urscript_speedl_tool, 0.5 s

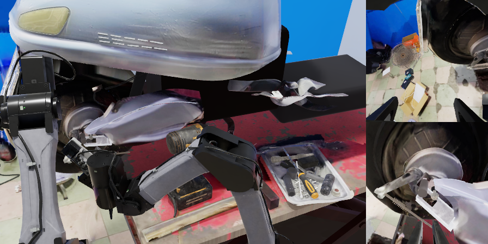R -229 657 827, -32 5 94, 72 -64 28, 15. L -347 481 718, -54 53 66, 83 46 31, 79. Camera 884, 0 56 83, 100 0 0

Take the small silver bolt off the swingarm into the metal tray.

speedl(in_tool([0.000, 0.001, 0.029, -0.04, -0.03, 0.02]), a=5) # right
rq_move(216) # right
speedl(in_tool([0.000, 0.000, 0.000, 0.00, 0.00, 0.00]), a=5) # left
rq_move(35) # left
